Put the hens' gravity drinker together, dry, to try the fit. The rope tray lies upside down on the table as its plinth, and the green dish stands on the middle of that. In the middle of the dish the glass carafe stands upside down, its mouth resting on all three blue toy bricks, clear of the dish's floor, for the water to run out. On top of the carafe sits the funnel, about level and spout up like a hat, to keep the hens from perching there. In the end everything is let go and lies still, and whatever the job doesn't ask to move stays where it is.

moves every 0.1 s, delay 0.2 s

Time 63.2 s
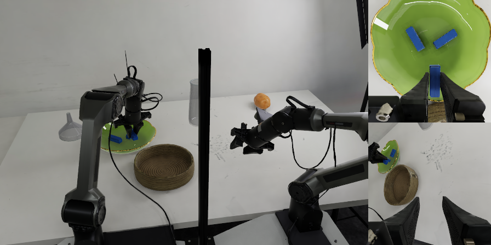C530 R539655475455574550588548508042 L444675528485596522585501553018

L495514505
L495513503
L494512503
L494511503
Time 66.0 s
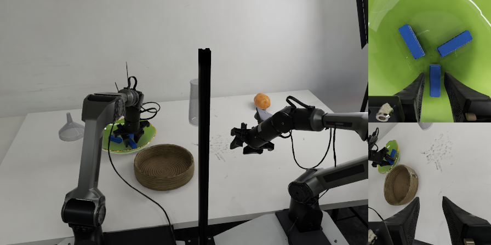C530 R538654475455574550588547509067 L442685530484596523583500555035

R478457499510486500524 L501479499
R476448496512484501510 L502464495500503500510
R477445494513483500500 L505451491500506499510
R481450492513484500500 L509453487501510499505
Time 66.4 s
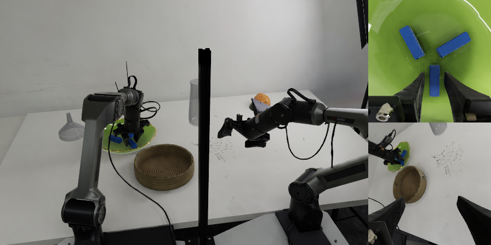C530 R532642475448569550585547524099 L442682530484596523583501555040

R484454491512486500500 L512461483501512499500
R488462491510488500500 L513473483500512499500
R490462490510489500500 L514482477499514499500
R491460489510489500500 L516486473499517499500
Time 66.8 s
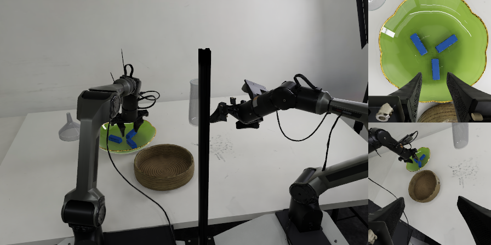C530 R526627473438561550579544544099 L443669527486595526588501547045

R492462489510489500500 L517487474500517498500
R494461488511489500500 L517487476502517498500
R495460486511489500500 L517487475503518498500
R496461486510490501500 L516488476503517498500
